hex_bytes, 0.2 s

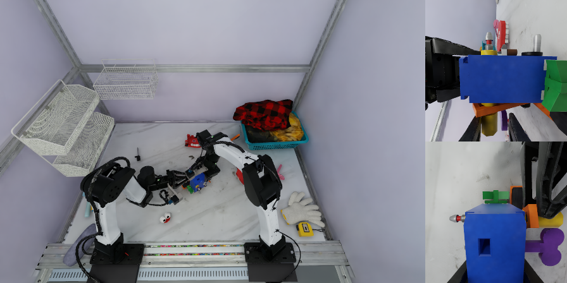R -41 787 411, -32 94 -16, -58 -6 81, 47. L -121 797 411, 94 13 32, -13 99 -4, 29. Camera 883, 0 79 62, 100 -1 0

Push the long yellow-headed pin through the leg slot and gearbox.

7EB80B7F78058047F8FFF809802804800800800AD4
